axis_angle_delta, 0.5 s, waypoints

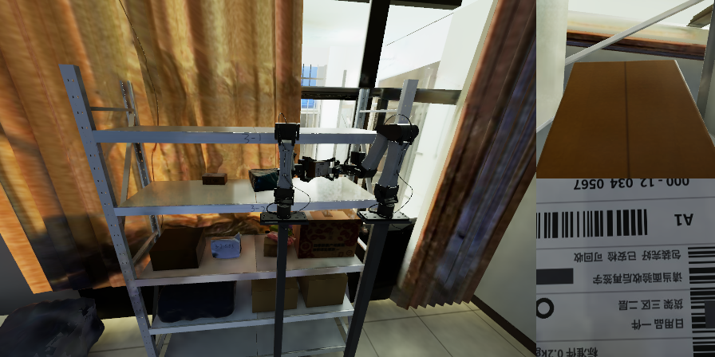R 282 -19 161, 41 91 -6, 16 0 99, 82. L 261 34 165, 35 -94 -5, 12 -1 99, 92. Camera -731 337 449, 94 -4 -33, -4 -100 1

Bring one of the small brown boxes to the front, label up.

right position: 1.5 -4.3 -0.3; rotation: 0.08 0.50 -0.86 2.3; gripper: 7.7
left position: -2.0 4.1 -0.6; rotation: 0.80 -0.39 0.45 3.9; gripper: 9.2
